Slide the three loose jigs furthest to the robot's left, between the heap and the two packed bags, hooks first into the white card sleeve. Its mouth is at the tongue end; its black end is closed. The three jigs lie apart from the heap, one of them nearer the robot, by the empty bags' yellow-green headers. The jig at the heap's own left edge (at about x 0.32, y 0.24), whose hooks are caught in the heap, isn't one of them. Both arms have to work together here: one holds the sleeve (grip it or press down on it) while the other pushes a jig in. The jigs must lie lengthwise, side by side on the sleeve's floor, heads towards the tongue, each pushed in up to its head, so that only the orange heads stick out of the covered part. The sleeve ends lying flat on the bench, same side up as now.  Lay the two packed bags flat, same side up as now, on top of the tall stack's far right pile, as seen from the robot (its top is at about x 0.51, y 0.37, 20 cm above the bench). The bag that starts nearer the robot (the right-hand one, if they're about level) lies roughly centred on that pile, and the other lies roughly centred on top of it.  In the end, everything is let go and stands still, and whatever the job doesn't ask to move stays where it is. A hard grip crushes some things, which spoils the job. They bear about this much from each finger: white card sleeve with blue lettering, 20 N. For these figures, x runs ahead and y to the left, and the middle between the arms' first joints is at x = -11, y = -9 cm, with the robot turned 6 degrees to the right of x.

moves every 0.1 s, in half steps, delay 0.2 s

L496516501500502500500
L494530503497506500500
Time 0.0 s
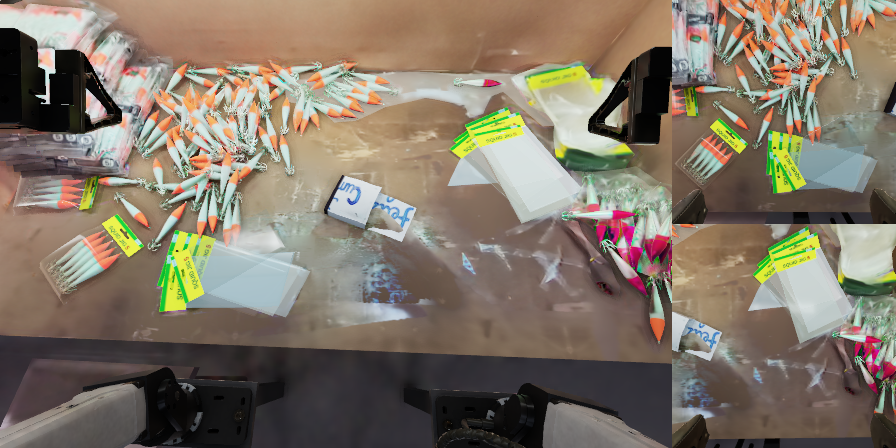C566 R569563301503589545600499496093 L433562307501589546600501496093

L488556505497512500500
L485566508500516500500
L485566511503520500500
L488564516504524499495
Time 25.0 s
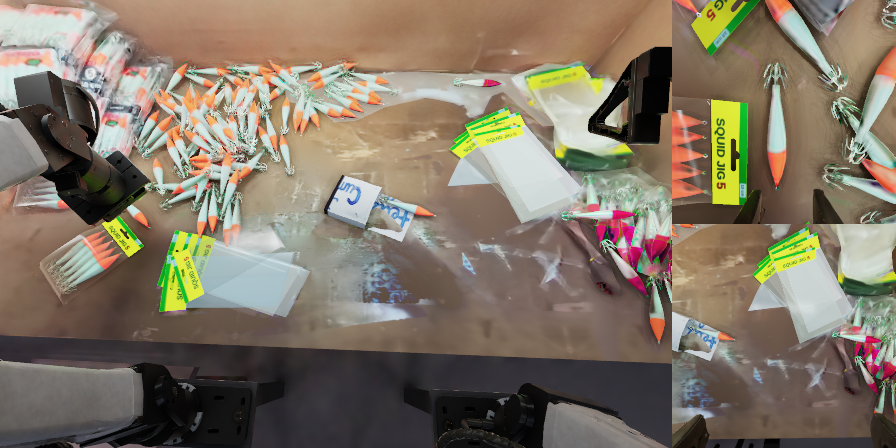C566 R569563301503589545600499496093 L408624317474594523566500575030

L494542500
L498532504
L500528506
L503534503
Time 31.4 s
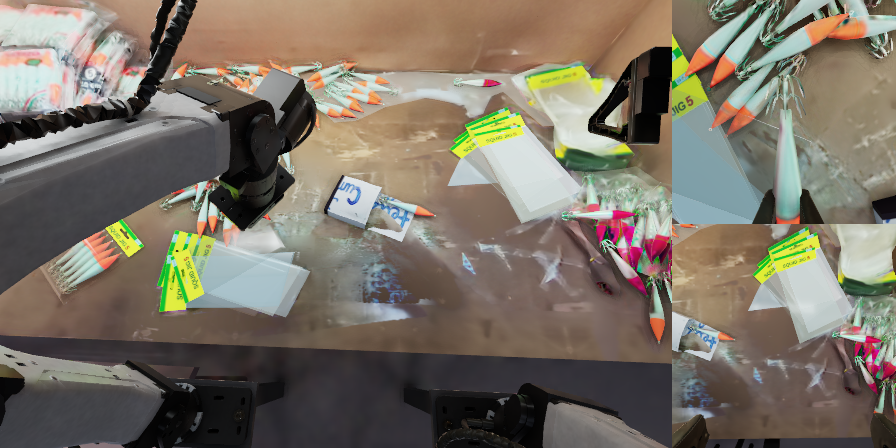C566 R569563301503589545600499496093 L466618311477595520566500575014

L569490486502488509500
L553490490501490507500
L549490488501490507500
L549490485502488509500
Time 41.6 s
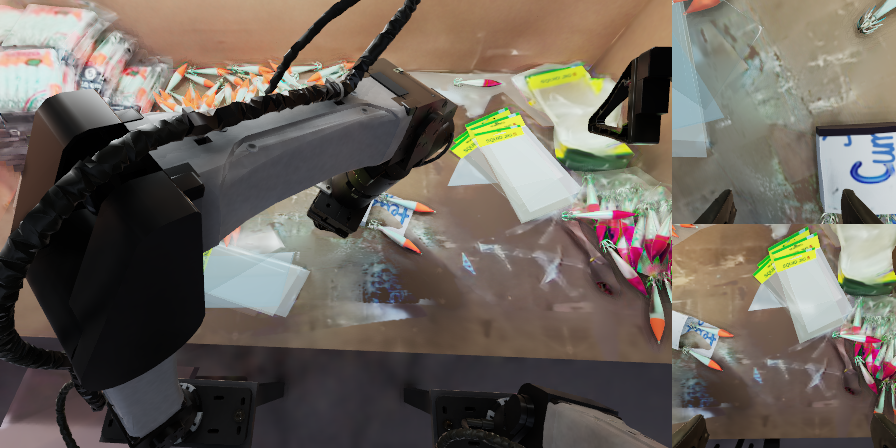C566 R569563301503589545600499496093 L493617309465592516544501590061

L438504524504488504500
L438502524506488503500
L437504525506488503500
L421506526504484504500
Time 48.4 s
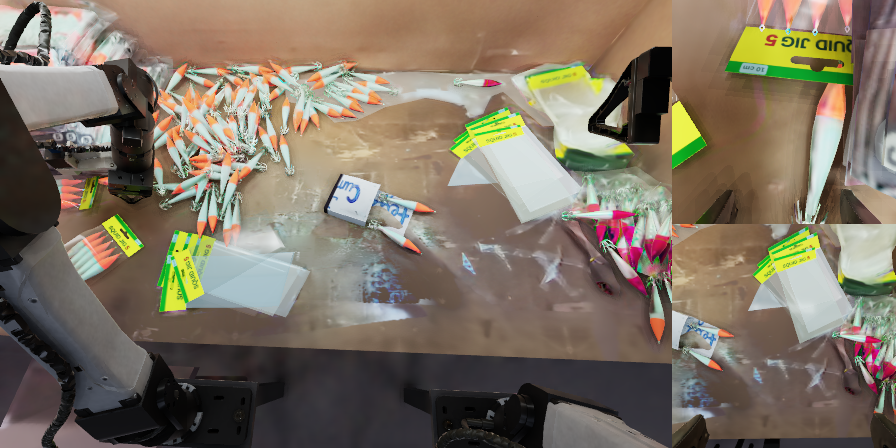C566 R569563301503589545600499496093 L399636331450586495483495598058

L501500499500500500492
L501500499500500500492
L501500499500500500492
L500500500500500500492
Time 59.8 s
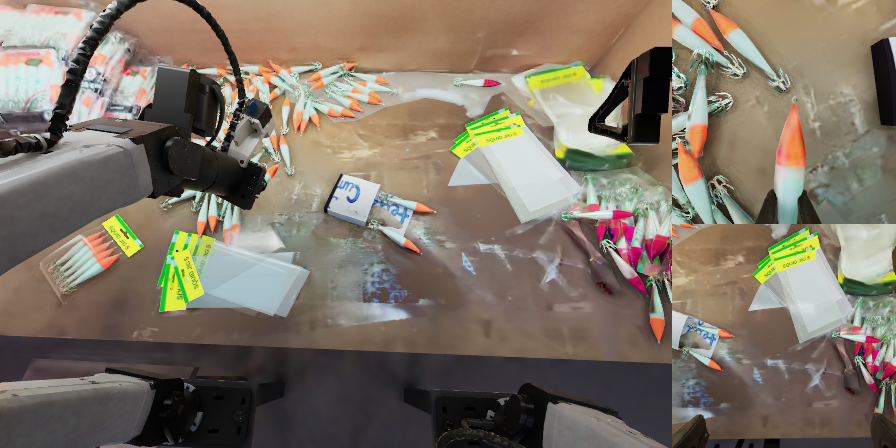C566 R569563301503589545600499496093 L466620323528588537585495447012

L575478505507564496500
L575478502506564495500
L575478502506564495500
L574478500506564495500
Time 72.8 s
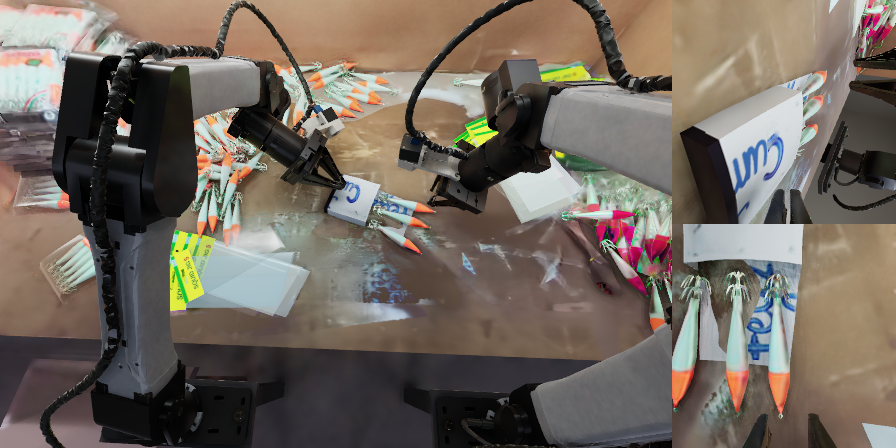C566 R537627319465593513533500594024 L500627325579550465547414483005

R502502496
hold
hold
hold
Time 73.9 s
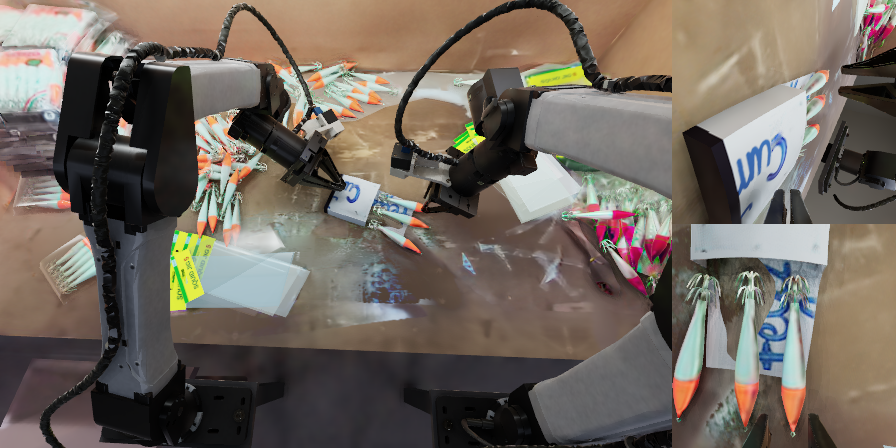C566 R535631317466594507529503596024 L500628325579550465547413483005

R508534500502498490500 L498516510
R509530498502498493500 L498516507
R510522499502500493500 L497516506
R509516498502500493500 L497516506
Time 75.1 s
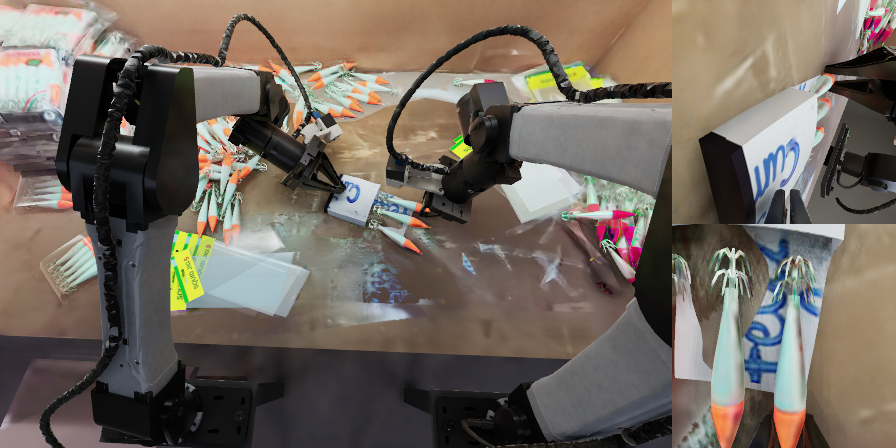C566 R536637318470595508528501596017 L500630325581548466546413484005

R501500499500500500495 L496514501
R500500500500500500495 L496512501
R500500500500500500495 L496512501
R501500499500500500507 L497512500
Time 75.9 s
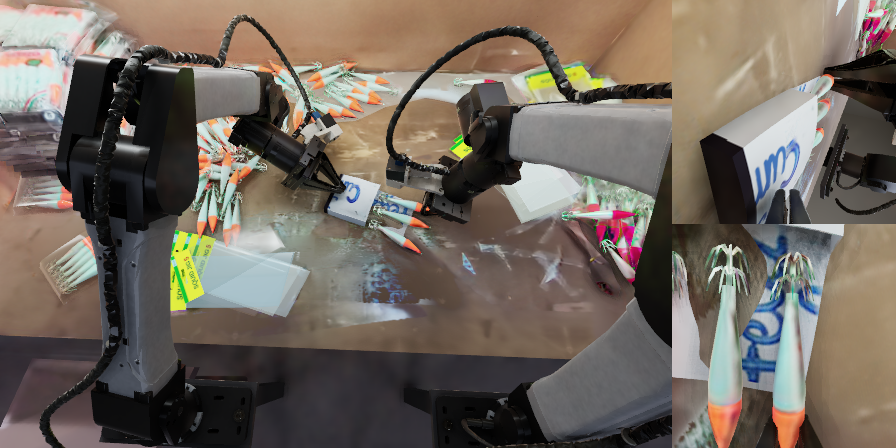C566 R536638318471595508528500596013 L500630325581548466545412484004

R500494500 L499510501
R500488500 L499510501
R500484500 L499510501
R500484500 L499510501
R500484500 L499510501
R500484500 L499510501
R500484500 L499510501
R500486500 L499510501
R500486506 L499510501
R498486510 L497510500
R499488511 L497510500
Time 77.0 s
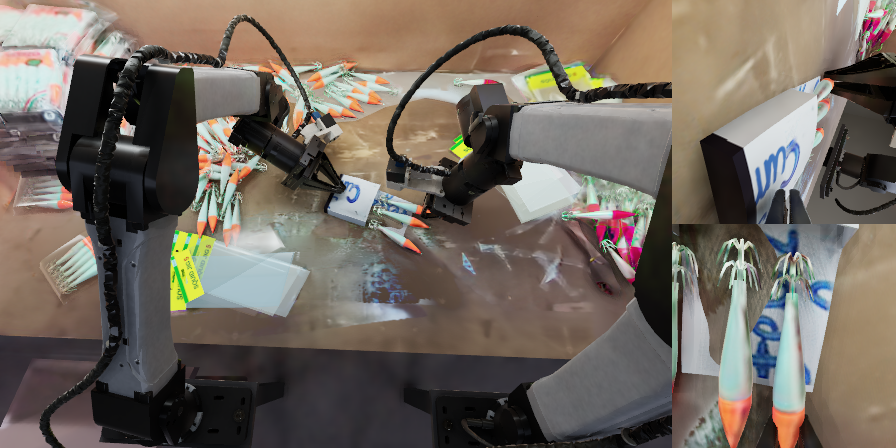C566 R536637316471596506528503596013 L500630325581548466545412484004

R500492508 L497510500
R498498504 L499510501
L497510500
L497510500
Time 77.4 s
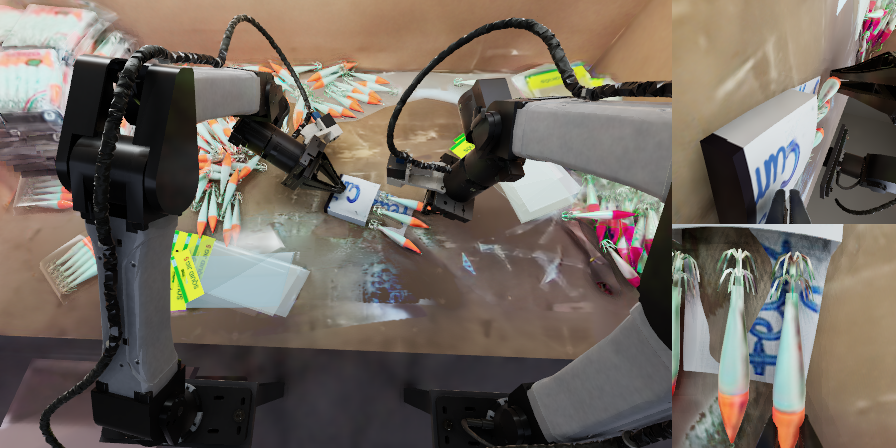C566 R536636317471595507528501596013 L500630325581548466545412484004

L499510501
R500502500499506496500 L499510501
R501502499498510489500 L497510500
R497502497495512486500 L497510500
R494500497495514483500 L497510500
R487498501495512486500 L497510500
R481500503495510491500 L497510500
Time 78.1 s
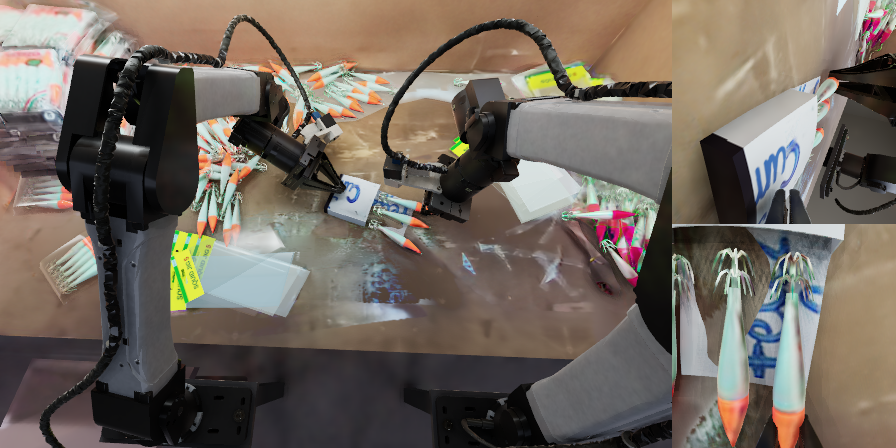C566 R536636317475597507530500596013 L500630325581548466545412484004

R470502509496508496500 L497510500
R461508511494508497500 L497510500
R447514516496506501500 L497510500
R440516520497504506500 L497510500
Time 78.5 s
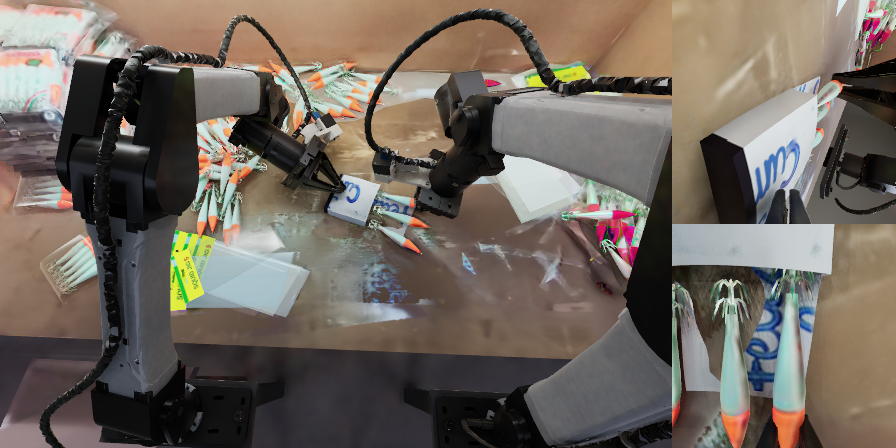C566 R533634318481598508532499595013 L500630325581548466545412484004

R435518521498502510500 L499510499
R450518516497504508500 L499510499
R464518511494506505500 L499510499
R469520507494506505500 L499510499
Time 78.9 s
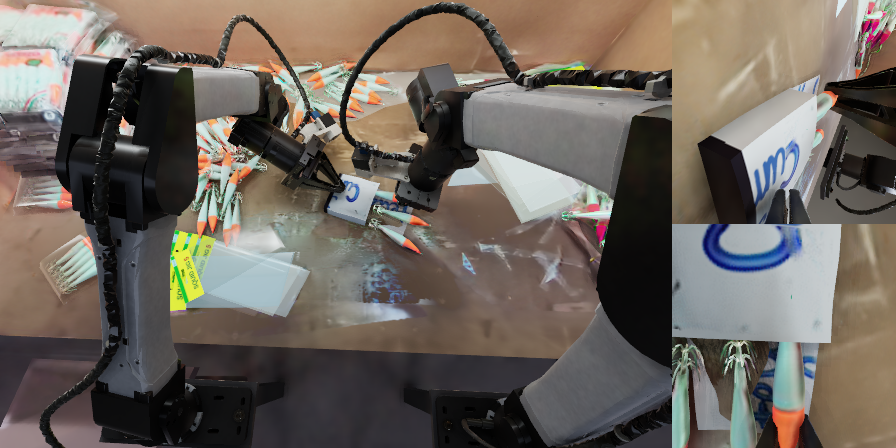C566 R525634321482598509532498595013 L500630325581548467545412484004

R469518507494504505500 L499510499
R470518506494504505500 L499510499
R473516506495502507500 L499510499
R471514504495502507500 L497510497
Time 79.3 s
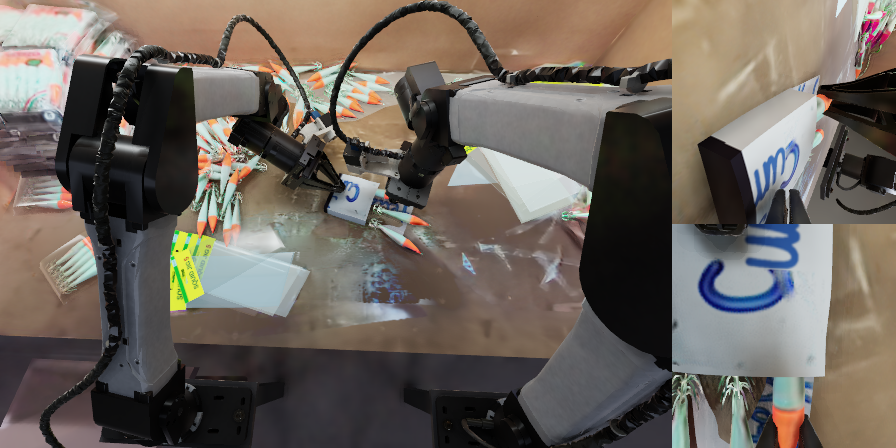C566 R522634323481598508534498594013 L500630326581548467545412484004

R471514504497502506500 L497510497
R471514504497500506500 L497510497
R474514505497500506500 L497510497
R479512503497500506500 L497510497
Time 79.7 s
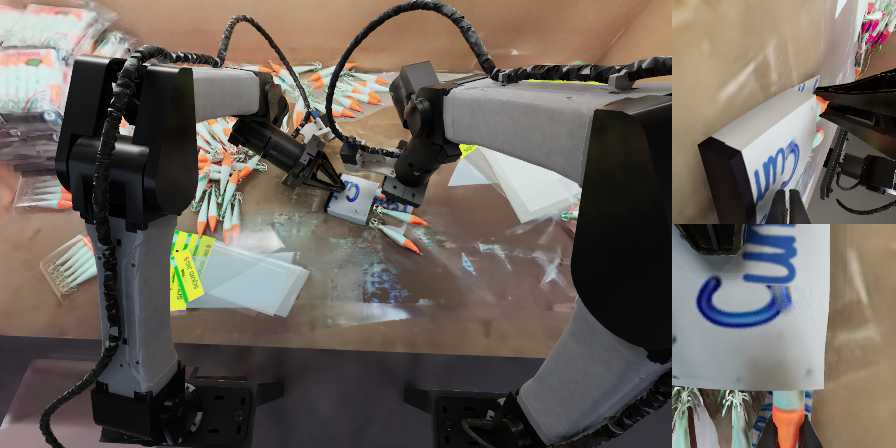C566 R521635323481598508535499594013 L500630326581548467545412484004

R481512503497500506500 L497510497
R480512505498500507500 L497510497
R480512505498500507500 L497510497
R484510504497500506500 L497510497
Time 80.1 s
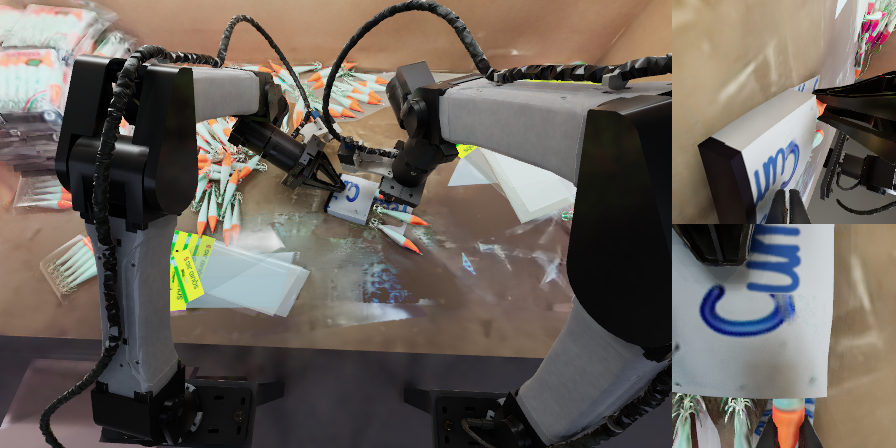C566 R520635323481598508534499594013 L500630326581548467545412484004

R492508500 L497510497
R500508497 L497510497
R506506495 L497510497
R506506495 L497510497
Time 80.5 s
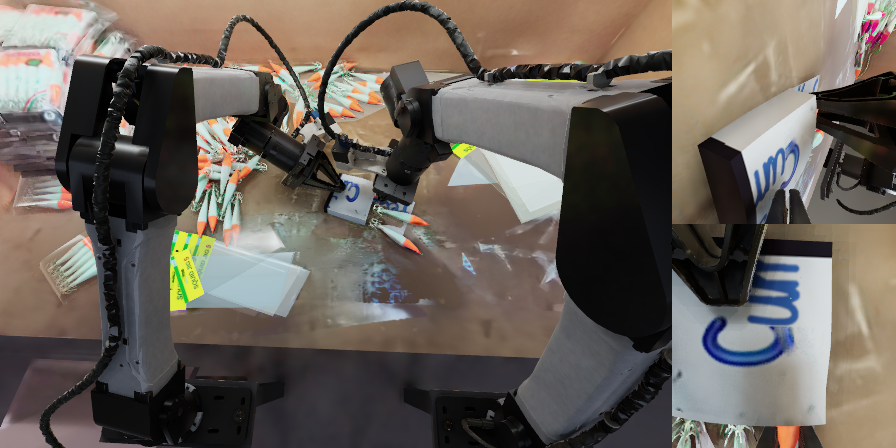C566 R517636325478597508534500594013 L500630326581548467545412484004

R506506495 L497510497
R506504495 L497510497
R506504495 L497510497
R506504495 L497510497
R506504497 L497510497
R506504497 L497510497
R503504497 L497510497
R503504497499500499514 L497510497
R503504497499500499505 L497510497
R503502497 L497510497
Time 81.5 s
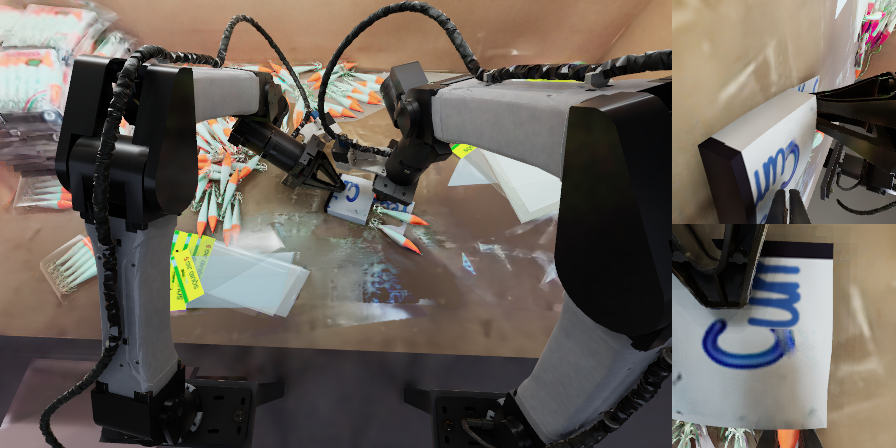C566 R517636325478597507534501594015 L500630326581548467545412484004

R503500497501500499495 L497510497
R506492497 L499510496
R506486497 L499510496
R513464496504502502505 L497510497
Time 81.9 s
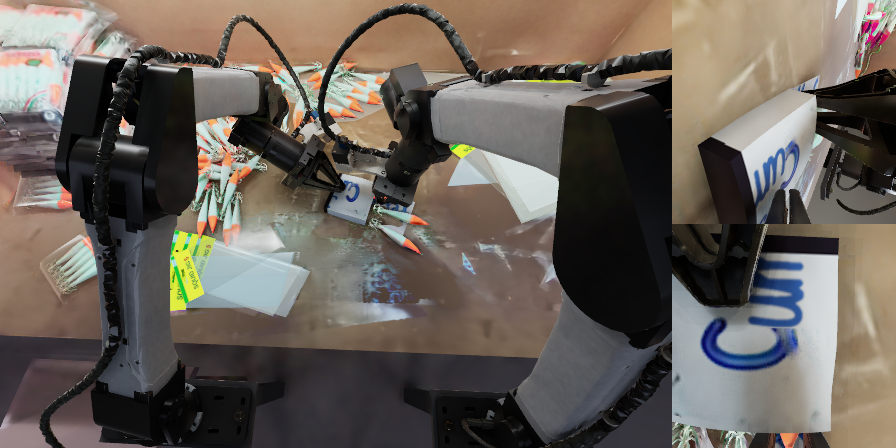C566 R517637324478597506534502594018 L500630326581548467545412484004

R519448491506502503505 L497510497
R538436476508504509500 L497510497
R548432467509504513500 L497510497
R537444469509502513500 L497510497
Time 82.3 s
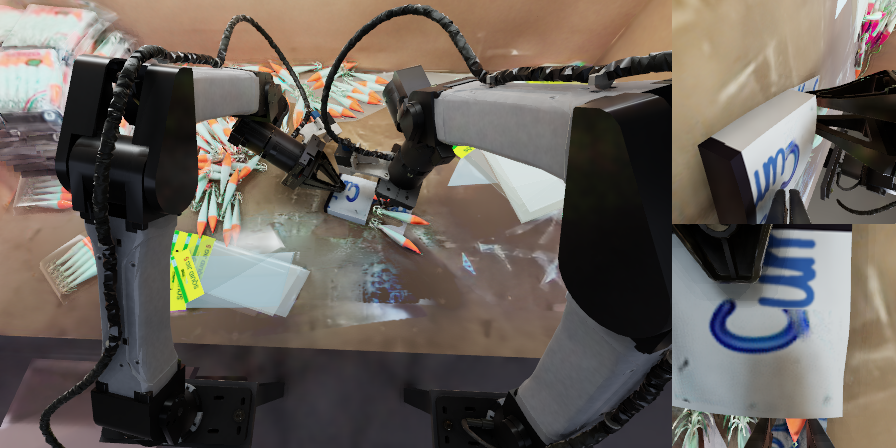C566 R519636322479598505535502594022 L500630326581548467545412484004

R527458473509500516500 L497510497
R518472475509498516500 L497510497
R517478474509496516500 L497510497
R515474487512498513500 L497510497
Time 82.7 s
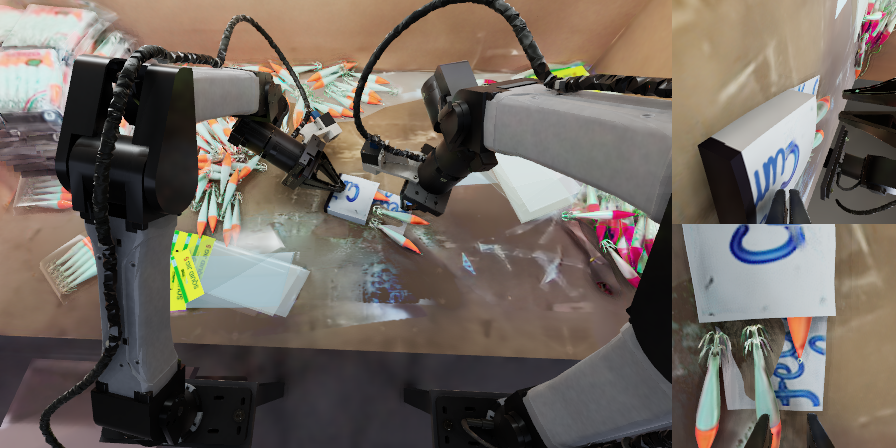C566 R527630316475597508540502592022 L500630326581548467545412484004

R507470496514496512500 L499510496
R503470500514496512500 L497510497
R503474500512496510500 L497510497
R504476499512496510500 L497510497
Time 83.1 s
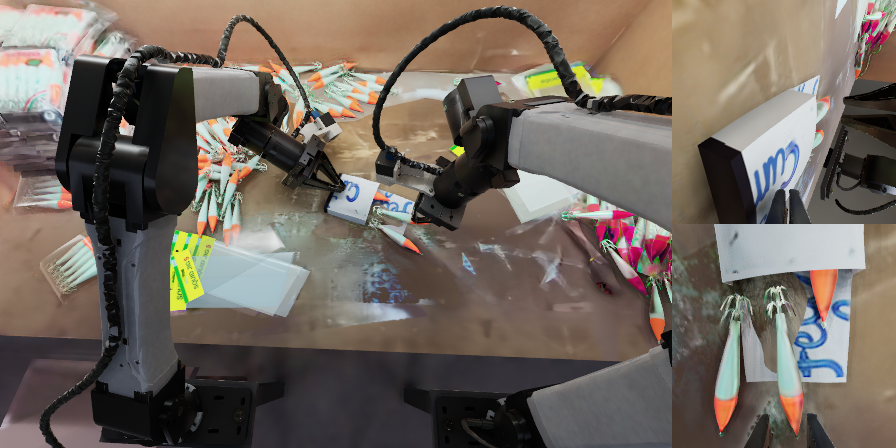C566 R531630312472596508541504591022 L500630326581548467545412484004

R503476497512496510500 L499510496
R503476497512498510500 L497510497
R499476501511496509500 L497510497
R495476507511496509500 L497510497
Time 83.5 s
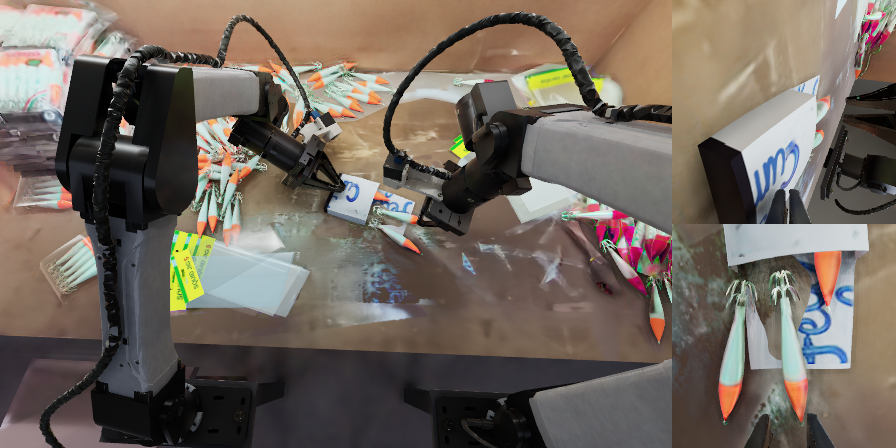C566 R533629310470595509541504591022 L500630326581548467545412484004

R492478510510496508500 L497510497
R492478510510496508500 L497510497
R492478510511496506500 L497510497
R492480510511496506500 L497510497
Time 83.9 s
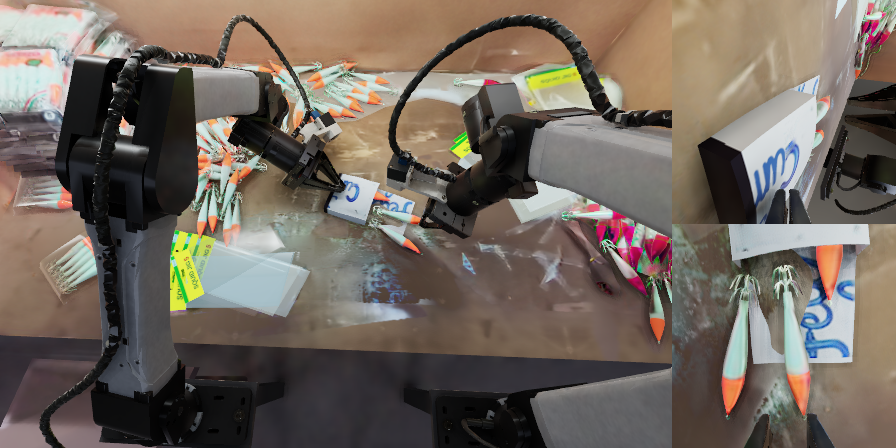C566 R534629309469595510541504591022 L500630326581548467545412484004

R494482508510498505500 L497510497
R497488506506498503500 L497510497
R499496501 L497510497
L497510497
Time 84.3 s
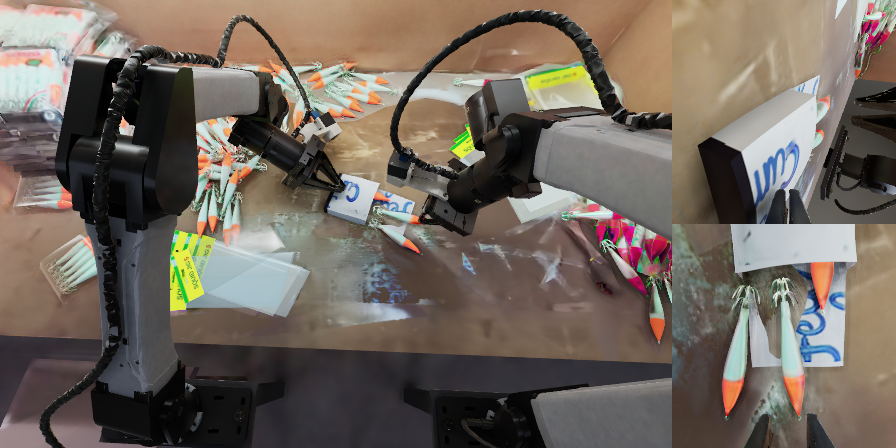C566 R533627310467593513540501592022 L500630326581548467545412484004

L497510497
L497510497
L497510497
L497510497
R501508501497496497500 L497510497
R501516504497490494500 L499510496
R502534509496484490500 L497510497
R502546511494480487500 L497510497
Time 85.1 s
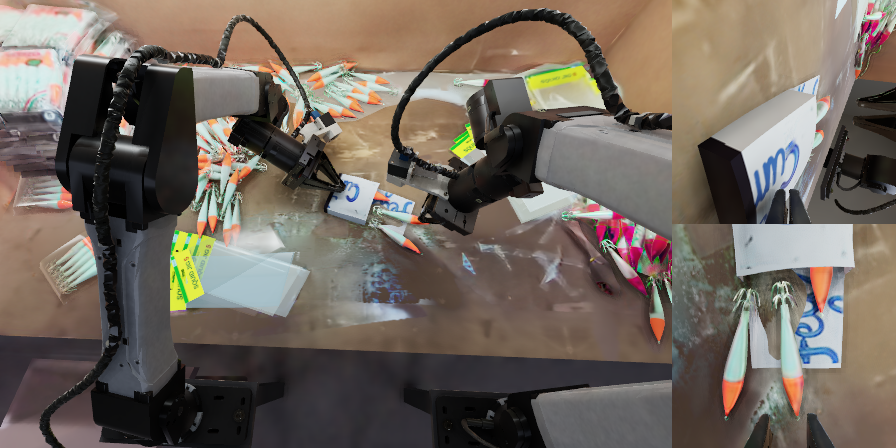C566 R533626310466593514539501592022 L500630326581548467545412484004

R505542514496484487500 L497510497
R505536514499488490500 L497510497
R504528513502492490500 L497510497
R502530511502494493500 L497510497
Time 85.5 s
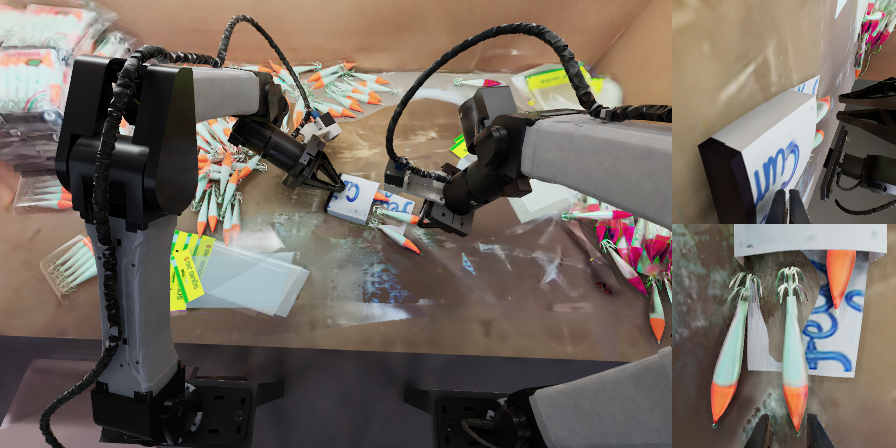C566 R533632310468594508533503595022 L500630326581548467545412484004

R502530509499496493500 L497510497
R503528503499498493500 L499510496
R501528499497498494500 L497510497
R503524497496498493500 L497510497
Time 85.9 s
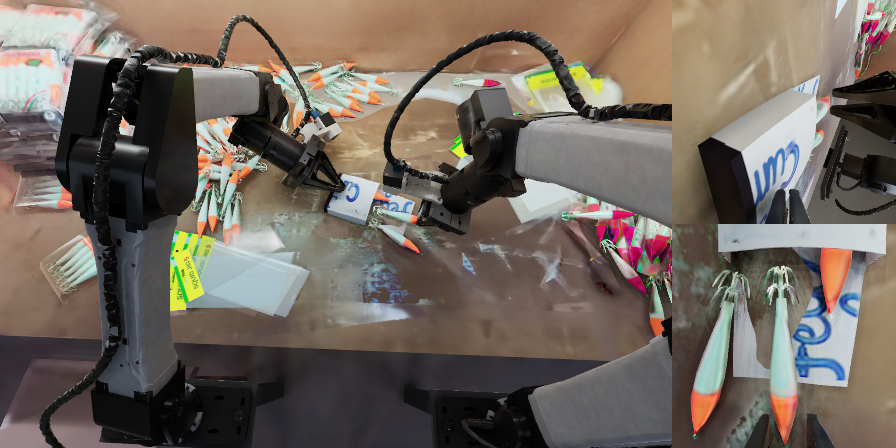C566 R533634312468594510531501595022 L500630326581548467545412484004

R503522494496498493500 L497510497
R503520494495498494500 L497510497
R503518494495498494500 L497510497
R502518493495498494495 L497510497
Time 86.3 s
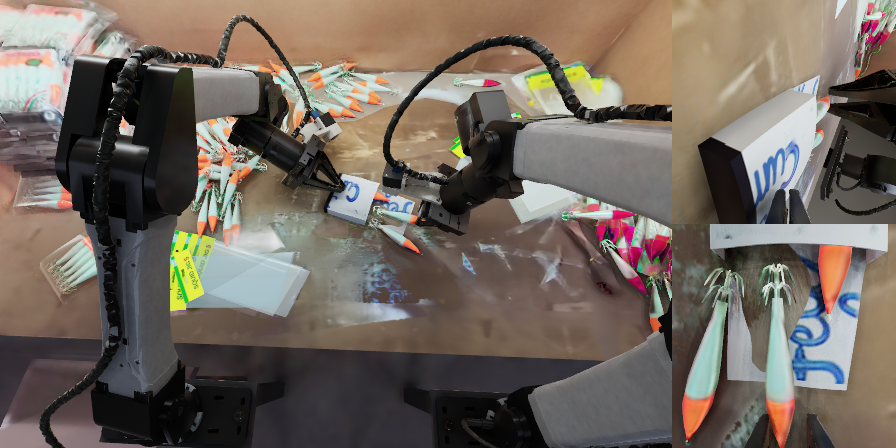C566 R533635313469594510530500595022 L500630326581548467545412484004

R502518493495498494495 L497510497
R502516496496498496494 L497510497
R501510499499500496494 L497510497
R503504500500500497494 L497510497
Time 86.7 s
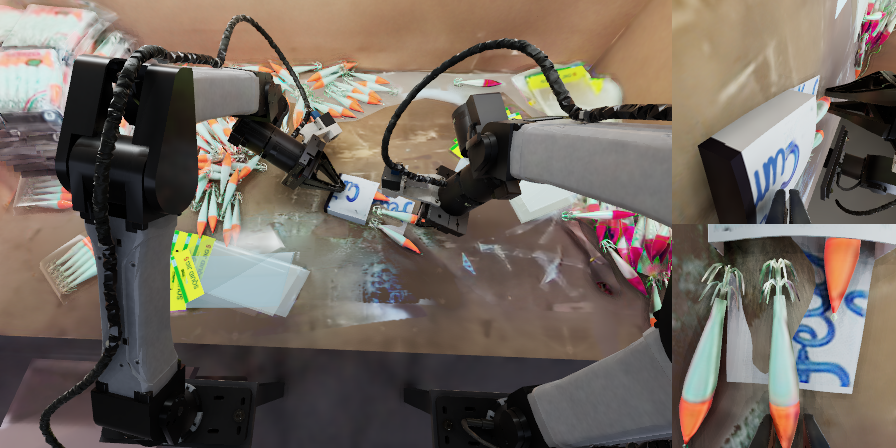C566 R533637312470595509530501595018 L500630326581548467545412484004

R500500500500500497495 L497510497
R500500500500500500495 L497510497
R500500500500500500495 L497510497
L497510497
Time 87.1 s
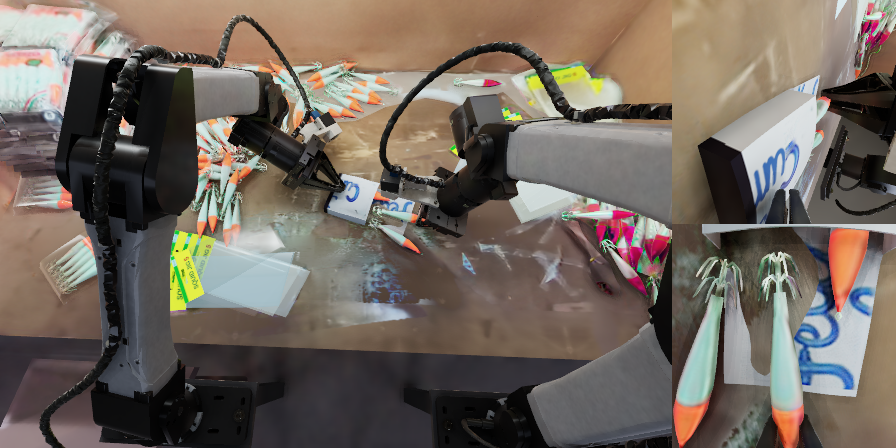C566 R533637312471595508529501596013 L500630326581548467545412484004

R500500500500500500507 L497510497
L497510497
L497510497
L497510497
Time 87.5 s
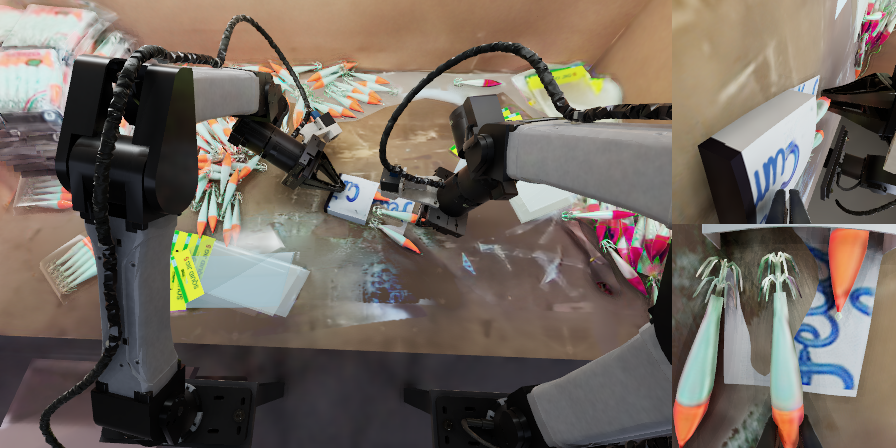C566 R533637312471595508529501596013 L500630326581548467545412484004

R500492500 L497510497
R500484500 L499510496
R500484500 L497510497
R500484500 L497510497
R500484500 L497510497
R500484500 L497510497
R500484503 L497510497
R498486507 L497510497
R498488507 L497510497
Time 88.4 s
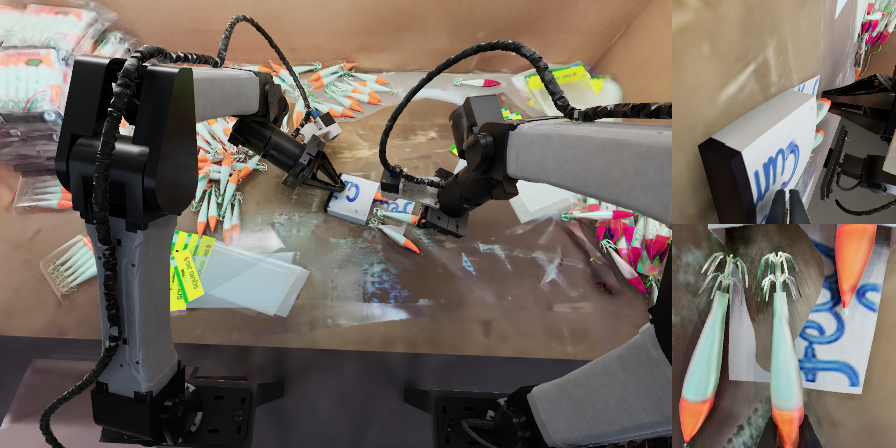C566 R534637311471596507529502596013 L500630326582548467545412484004

R498492507 L499510496
R498498504 L499510496
R499500501 L497510497
L497510497
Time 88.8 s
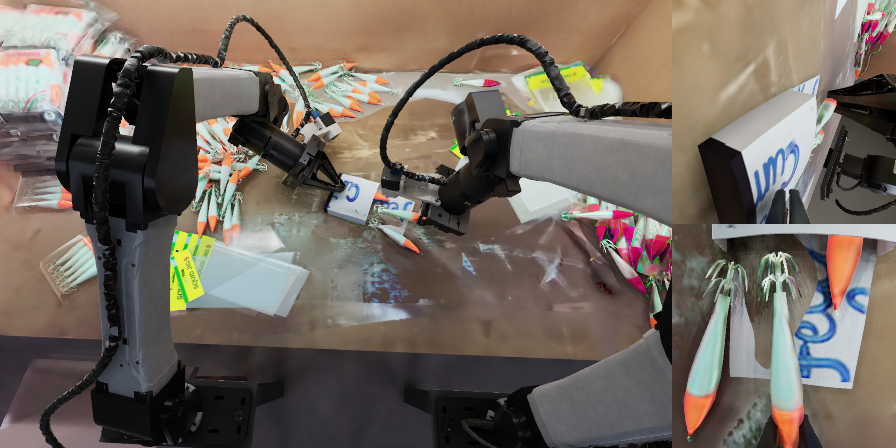C566 R534635312471595508529501596013 L500630326582548467545412484004

L497510497
L497510497
R500500500500508500500 L497510497
R503502500500516500500 L497510497
R501502501499520496500 L499510496
R501504499496522493500 L497510497
R500506497494518487500 L497510497
R500508497492514483500 L497510497
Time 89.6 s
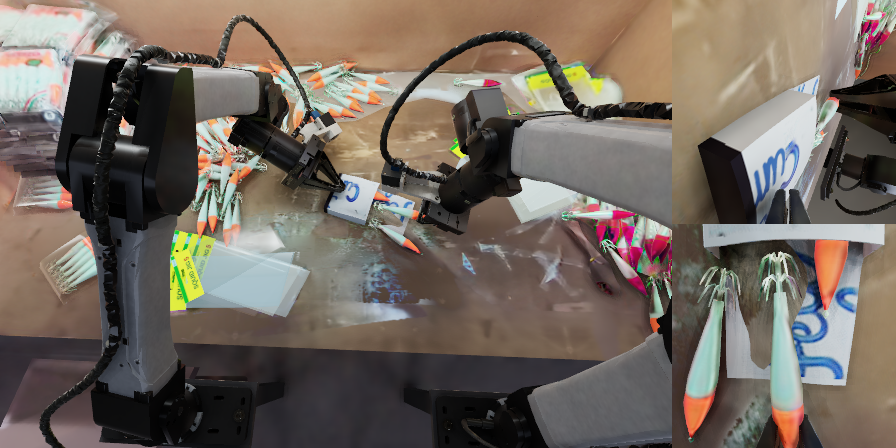C566 R533635312472596509534501594013 L500630326582548467545412484004

R493506504494510484500 L497510497
R485506508494508487500 L497510497
R474512510493508493500 L497510497
R461516514494506497500 L499510496
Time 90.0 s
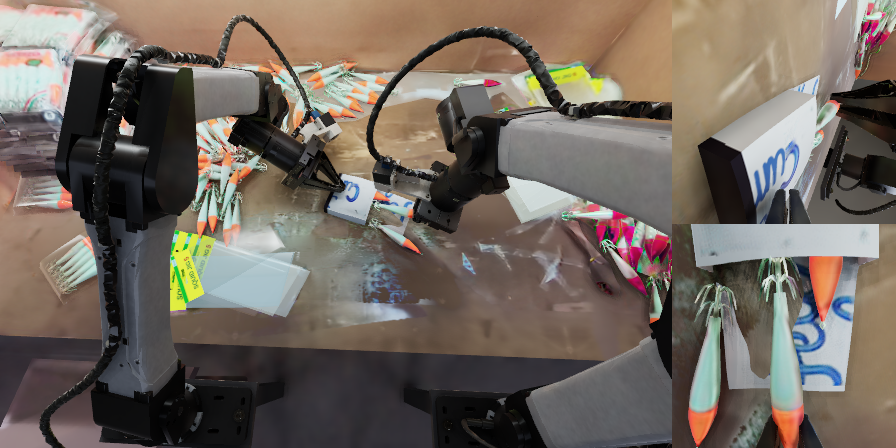C566 R532634313478597510538499593013 L500630326582548467545412484004

R451516518496506498500 L497510497
R452516519497506500500 L497510497
R461516519497508500500 L497510497
R471518516497508500500 L497510497
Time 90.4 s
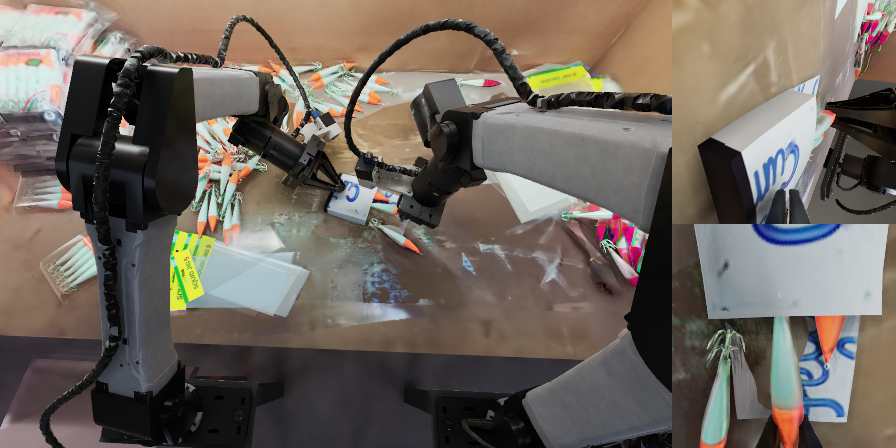C566 R525634315480598508537500593013 L500630326582548467545412484004

R475518514497508500500 L497510497
R477516513497506500500 L497510497
R478514515 L497510497
R480514513 L497510497
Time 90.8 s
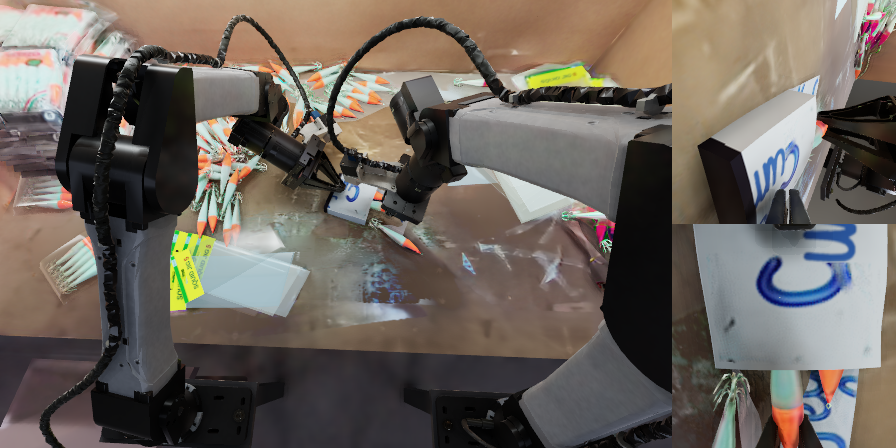C566 R520634316480598508538500592013 L500630326582548467545412484004

R484512512 L497510497
R481512512 L497510497
R480512513 L499510496
R480510513 L499510496
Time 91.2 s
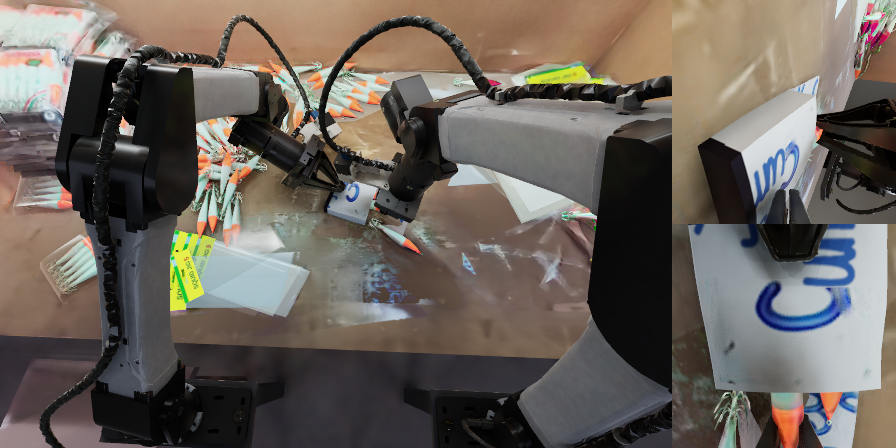C566 R518635317480598508539501592013 L500630326582548467545412484004

R484510512 L497510497
R488510511 L497510497
R490510509 L497510497
R490510509 L497510497
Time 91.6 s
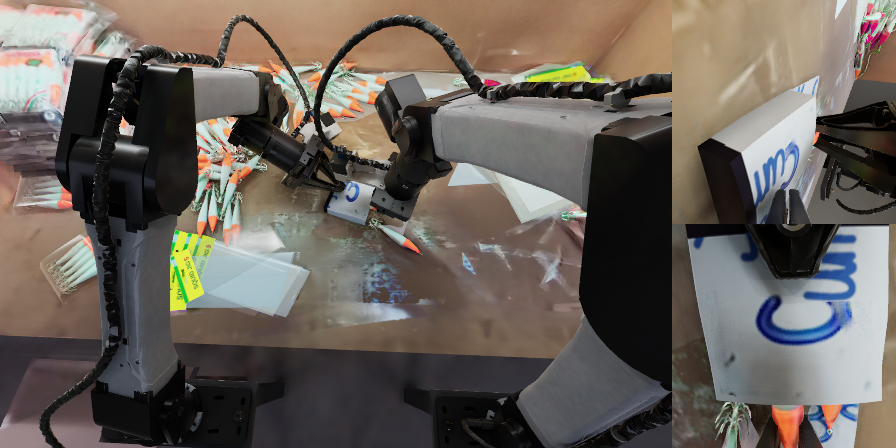C566 R517635318481598507539501592013 L500630326582548467545412484004

R490510509 L497510497
R491508508 L497510497
R496508504 L497510497
R500506497 L497510497
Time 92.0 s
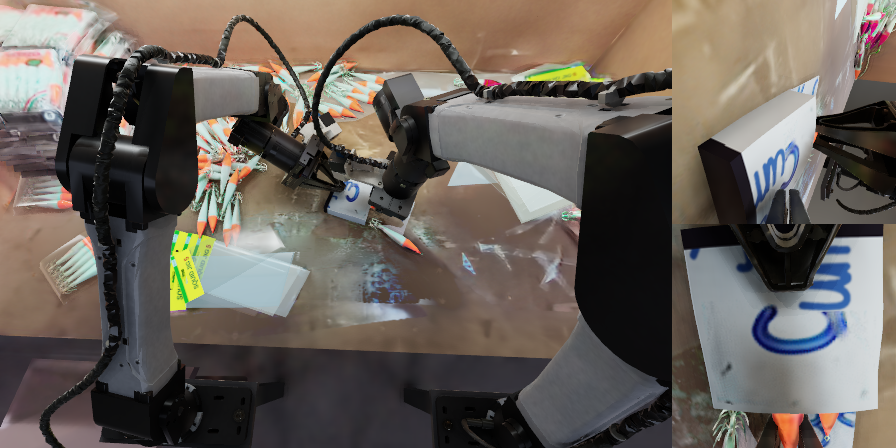C566 R516635319480598508540500592013 L500630326582548467545412484004

R503506494 L497510497
R503506494 L496510496
R503504494 L496510496
R503504494 L497510497
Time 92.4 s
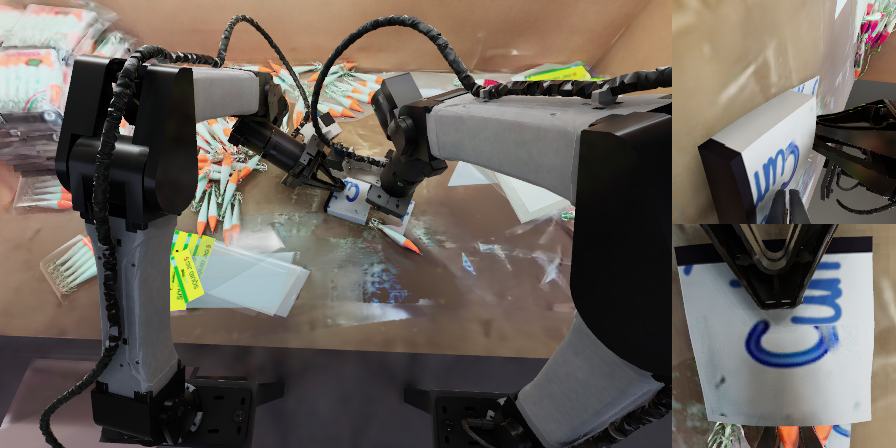C566 R515636320480597509540500592013 L500630326582548467545412484004

R503504494 L497510497
R503504494 L497510497
R503504494 L497510497
R503504494 L497510497
R503504497 L497510497
R503502497 L497510497
R503502497 L497510497
L497510497
L497510497
L497510497
L496510496
R501502499500500500514 L497510497
R501502499500500500505 L497510497
L499510496
R500498500501500501495 L499510496
R501490501 L496510496
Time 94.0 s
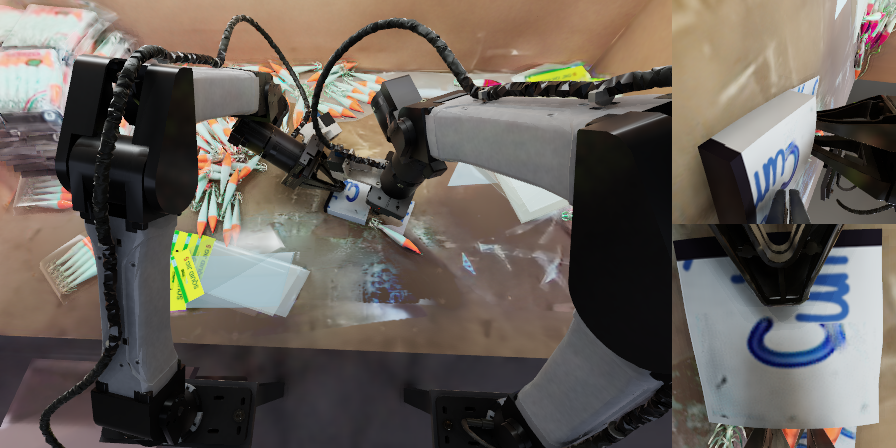C566 R515636319480598508540501591020 L500630326582548467545412484004

R503482500 L496510496
R506464497 L496510496
R510446496 L499510496
R525436477507506507505 L497510497
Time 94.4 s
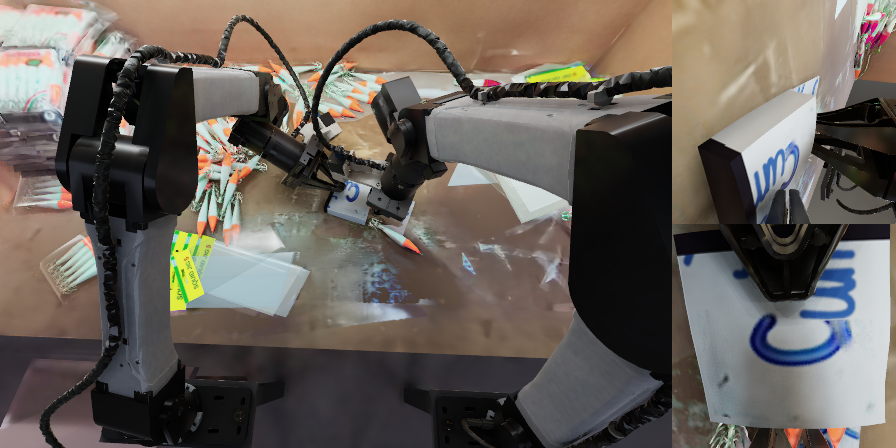C566 R515637318480598507540502591018 L500630326582548467545412484004

R537428463512510513505 L497510497
R531442466512510513500 L496510496
R527460467512510513500 L497510497
R520476471512510513500 L497510497
